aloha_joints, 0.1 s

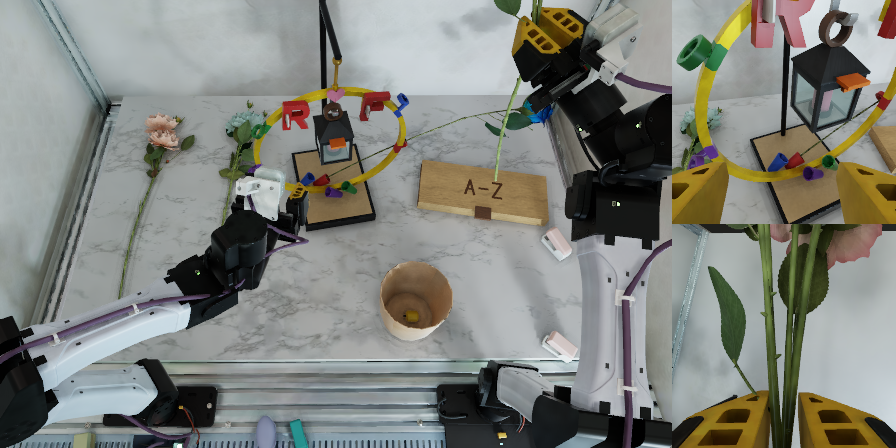R joints -6 66 86 9 -41 2, 314 -239 590, 75 55 36, 48 -83 27, 12. L joints -51 67 43 13 -38 -8, 308 77 272, 96 -24 -16, -24 -97 3, 53. Camera -158 -9 950, 50 -1 -87, -1 -100 1
[-0.883, 1.168, 0.750, 0.231, -0.657, -0.142, 0.57, -0.109, 1.153, 1.498, 0.149, -0.712, 0.037, 0.13]

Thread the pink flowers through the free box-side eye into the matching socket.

[-0.882, 1.362, 0.581, 0.903, -0.914, 0.216, 0.63, -0.231, 1.321, 1.661, 0.158, -0.652, 0.389, 0.00]
